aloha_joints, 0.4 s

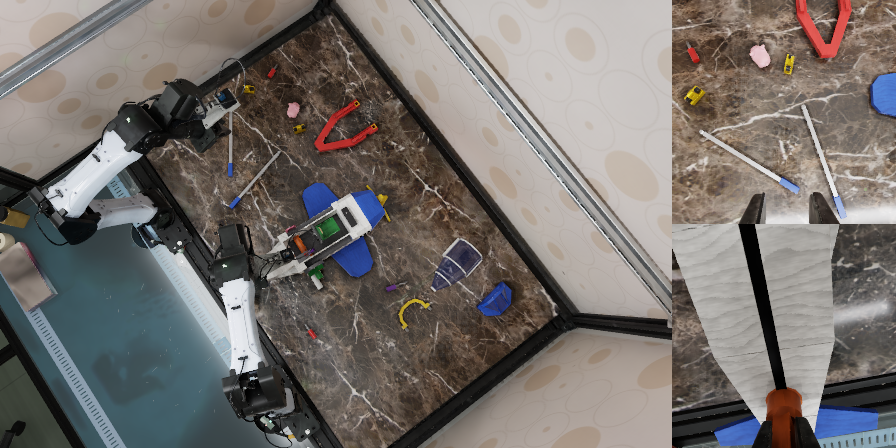R joints 69 106 88 -71 1 81, 128 14 127, 0 0 -100, -24 -97 0, 13. L joints 7 66 74 -65 6 10, 278 322 263, 53 -5 -85, -9 -100 0, 24. Camera 262 -157 1346, 9 12 -99, 81 -59 0
[0.122, 1.160, 1.284, -1.138, 0.109, 0.173, 0.26, 1.208, 1.845, 1.529, -1.235, 0.011, 1.418, 0.14]

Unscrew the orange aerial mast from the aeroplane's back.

[0.122, 1.160, 1.284, -1.138, 0.109, 0.173, 0.25, 1.210, 1.835, 1.520, -1.232, 0.018, 0.413, 0.05]
